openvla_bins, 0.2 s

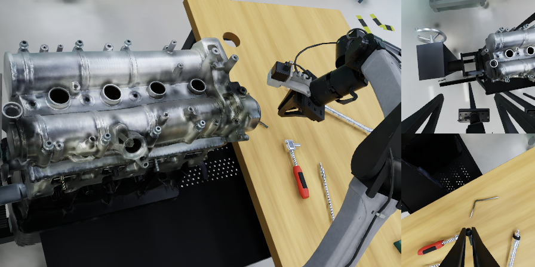R 187 -53 955, -63 34 70, 18 -81 55, 12. L -279 -20 431, -42 6 90, 91 -1 42, 92. Camera 740, 38 -49 -78

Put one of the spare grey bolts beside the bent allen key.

128 130 142 126 129 129 0 128 128 128 128 128 128 255
